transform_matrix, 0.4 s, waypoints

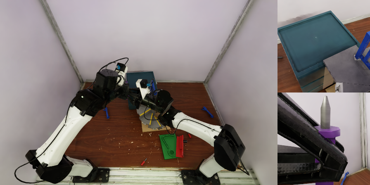R 321 100 364, 39 91 13, 92 -38 -14, 27. L 330 109 407, 81 -35 -47, -38 -93 3, 16. Camera -110 35 874, 64 1 -77, 2 -100 0
right matrix: 0.082 0.915 0.395 0.321 -0.176 -0.377 0.909 0.100 0.981 -0.144 0.131 0.364; gripper: 0.027
left matrix: 0.449 -0.377 0.810 0.330 -0.154 -0.926 -0.346 0.109 0.880 0.030 -0.474 0.407; gripper: 0.016

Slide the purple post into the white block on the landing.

right matrix: 0.085 0.916 0.392 0.302 -0.176 -0.373 0.911 0.061 0.981 -0.146 0.130 0.357
left matrix: 0.444 -0.377 0.813 0.329 -0.150 -0.925 -0.348 0.109 0.883 0.032 -0.468 0.408; gripper: 0.000
